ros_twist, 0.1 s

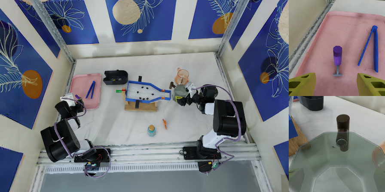R 349 -226 89, 63 70 -33, 75 -66 3, 83. L 316 442 85, 87 22 -45, 25 -97 0, 47. Camera -177 -33 935, 52 4 -86, -1 -100 -5

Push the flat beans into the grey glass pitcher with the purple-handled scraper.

right_twist: {linear: {x: 0.002, y: 0.001, z: 0.004}, angular: {x: 0.00, y: 0.00, z: 0.00}}
right_gripper: {position: 0.068}
left_twist: {linear: {x: 0.000, y: 0.000, z: 0.000}, angular: {x: 0.00, y: 0.00, z: 0.00}}
left_gripper: {position: 0.047}
